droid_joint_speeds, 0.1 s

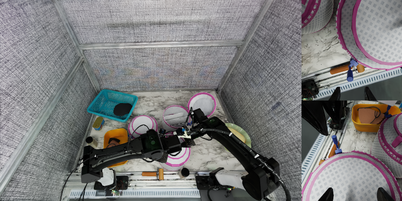R joints 25 75 62 -62 -55 -72, 171 -77 211, -19 80 -57, 97 24 0, 52. L joints -76 91 94 -85 -10 -58, 101 24 220, 19 -9 -98, -30 -95 3, 29. Camera -104 47 903, 64 2 -77, 0 -100 -2

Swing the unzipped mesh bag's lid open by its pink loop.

[0.01, -0.01, -0.01, 0.01, 0.00, 0.02, 0.43, -0.03, -0.01, -0.03, -0.01, -0.03, -0.02, 0.67]
